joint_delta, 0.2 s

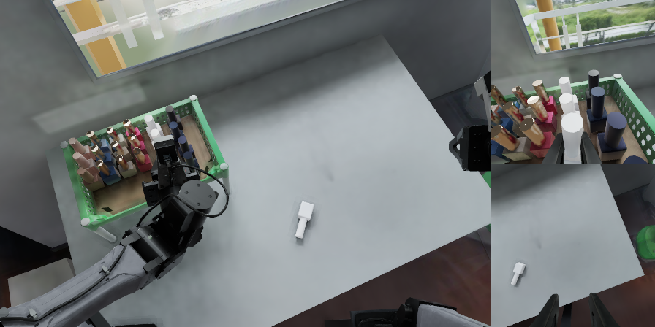R joints -14 78 100 -84 -6 -11, 283 -355 321, 48 1 -88, 0 -100 -2, 32. L joints -47 78 41 8 -59 -19, 339 169 208, 93 27 -24, 25 -96 -13, 17. Camera 31 23 878, 39 -2 -92, -5 -100 0

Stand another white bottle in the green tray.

R500500500500500500501 L505514484598475477484
